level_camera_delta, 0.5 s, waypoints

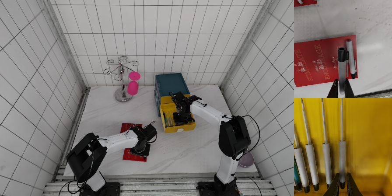R 208 806 475, -1 99 12, 99 0 10, 15. L -27 861 307, 5 100 5, 98 -4 -21, 9. Camera 906, 0 77 64, 100 -1 0

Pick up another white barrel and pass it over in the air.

R496408486504500502515 L513446517535583491491
